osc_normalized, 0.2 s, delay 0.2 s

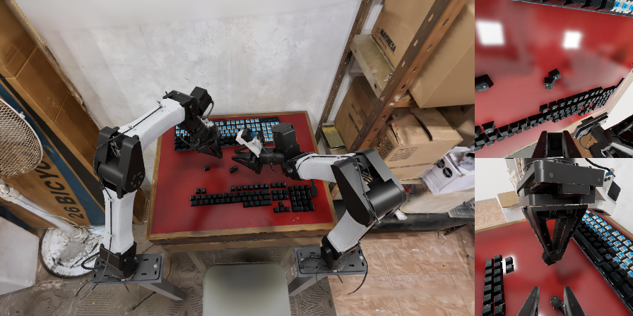R 320 -35 123, 30 88 -37, 94 -34 -3, 26. L 344 29 106, -16 -47 -87, 16 -88 45, 16. Camera -164 -28 853, 54 -1 -84, -4 -100 -1

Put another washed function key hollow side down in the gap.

[-0.004, -0.005, -0.003, 0.003, 0.005, 0.000, 0.45, -0.001, -0.019, 0.019, -0.033, 0.407, 0.402, 0.73]
